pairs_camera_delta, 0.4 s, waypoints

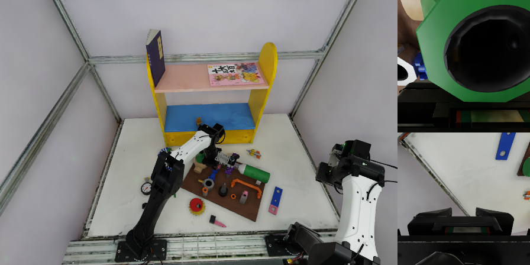R 488 175 703, 24 31 92, -89 -32 34, 40. L 83 171 917, 25 71 65, 43 -69 59, 21. Camera 877, -2 -65 -76

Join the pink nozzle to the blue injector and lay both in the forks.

R: position x=+0 y=+0 z=+0 rotation rx=+0.0 ry=+0.0 rz=+0.1 grip=+1 | L: position x=-1 y=+3 z=+3 rotation rx=+0.0 ry=+0.1 rz=+0.6 grip=-9
